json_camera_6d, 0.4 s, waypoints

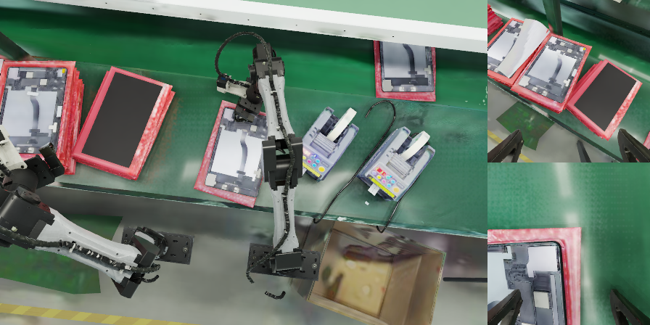R -5 -169 1239, -40 27 87, 29 -86 41, 88. L -451 -13 849, -27 -53 80, 92 -38 6, 93. Camera 1219, 0 -17 -99
{"right": {"position": [-0.005, -0.169, 1.239], "rotation": [-0.866, -0.421, -0.268, 0.294, -0.865, 0.407], "gripper": 0.088}, "left": {"position": [-0.451, -0.013, 0.849], "rotation": [-0.274, -0.759, -0.590, 0.923, -0.381, 0.060], "gripper": 0.093}}

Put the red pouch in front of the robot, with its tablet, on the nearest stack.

{"right": {"position": [-0.010, -0.151, 1.233], "rotation": [-0.859, -0.445, -0.254, 0.288, -0.829, 0.480], "gripper": 0.088}, "left": {"position": [-0.451, -0.013, 0.850], "rotation": [-0.273, -0.760, -0.589, 0.923, -0.379, 0.061], "gripper": 0.093}}
